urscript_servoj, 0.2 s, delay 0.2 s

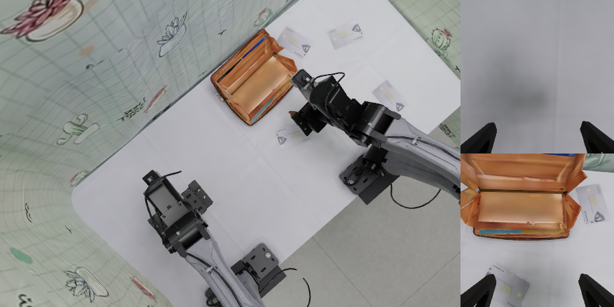R joints 16 51 33 -37 7 9, 236 -176 101, 57 5 -82, 9 -100 0, 91. L joints -3 69 54 -59 0 -3, 240 224 118, 25 0 -97, 0 -100 0, 92. Camera 173 115 1280, 7 -5 -100, -65 -76 0
servoj([0.2779, 0.8840, 0.5728, -0.6496, 0.1172, 0.1566]) # right
rq_move(2) # right
servoj([-0.0540, 1.1991, 0.9345, -1.0363, -0.0040, -0.0470]) # left
rq_move(1) # left

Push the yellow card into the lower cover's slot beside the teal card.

servoj([0.2738, 0.8865, 0.6000, -0.6823, 0.1139, 0.1626]) # right
rq_move(0) # right
